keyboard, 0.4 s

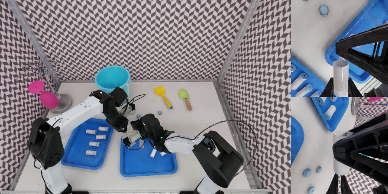R -75 755 449, -64 45 62, -35 -89 29, 7. L -120 750 412, 27 96 -5, 71 -24 -66, 22. Camera 881, -1 77 64, 100 1 0

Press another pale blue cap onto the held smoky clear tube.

R> d76 f26 w21 k19 e11 l6 z35 L> a22 f2 w2 i1 e1 j1 x5
